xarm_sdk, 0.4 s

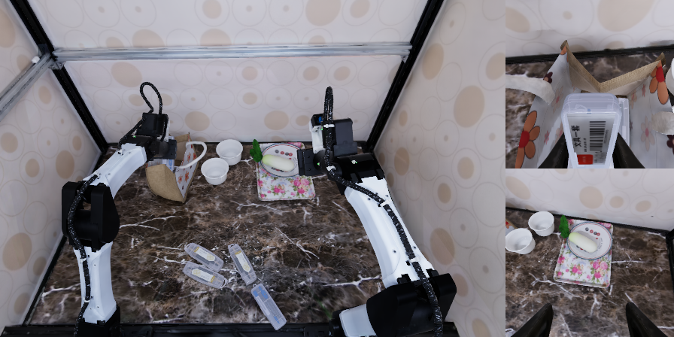R 393 -236 303, 74 12 -66, 17 -99 1, 71. L 578 234 149, 67 2 -74, -3 -100 -6, 39. Camera -137 -69 882, 65 0 -76, -1 -100 0
right.set_servo_cartesian([393.2, -235.9, 303.0, 178.7, -48.7, 10.8])
right.set_gripper_position(636)
left.set_servo_cartesian([578.5, 233.8, 149.4, -175.6, -41.8, -4.9])
left.set_gripper_position(350)

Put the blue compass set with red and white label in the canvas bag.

right.set_servo_cartesian([393.5, -235.7, 303.2, 178.7, -48.7, 10.8])
right.set_gripper_position(646)
left.set_servo_cartesian([579.7, 233.8, 148.9, -175.6, -41.3, -4.6])
left.set_gripper_position(138)
